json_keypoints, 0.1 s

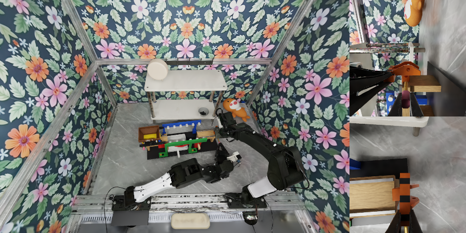R 367 -215 122, 49 2 -87, 6 -100 0, 12. L 303 -221 78, 99 -13 0, 0 1 -100, 12. Camera -125 84 908, 63 -1 -78, -2 -100 0
{"right": {"points": [308.4, -217.5, 227.2, 365.9, -198.7, 122.4, 367.8, -230.3, 122.5]}, "left": {"points": [184.1, -205.8, 78.1, 303.1, -221.2, 62.3, 303.0, -221.6, 94.4]}}

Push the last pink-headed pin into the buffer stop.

{"right": {"points": [307.9, -219.6, 231.6, 365.8, -202.2, 127.4, 368.2, -222.0, 127.4]}, "left": {"points": [184.1, -205.8, 78.0, 303.1, -221.3, 68.3, 303.0, -221.5, 88.3]}}
